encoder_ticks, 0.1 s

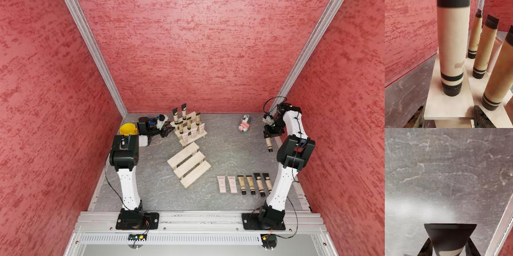R joints -18 133 126 -80 -5 -29, 449 -430 113, 9 8 -99, 18 -98 -6, 34. L joints 2 124 70 33 56 19, 525 179 118, 54 -81 -20, -83 -55 0, 51. Camera -120 50 894, 63 -1 -78, 0 -100 1
1840,3556,3480,1141,1988,1722,34,2068,3460,2850,2426,2688,2268,51

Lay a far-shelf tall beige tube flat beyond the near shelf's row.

1805,3638,3518,1053,2067,1719,25,2068,3460,2850,2426,2688,2268,43
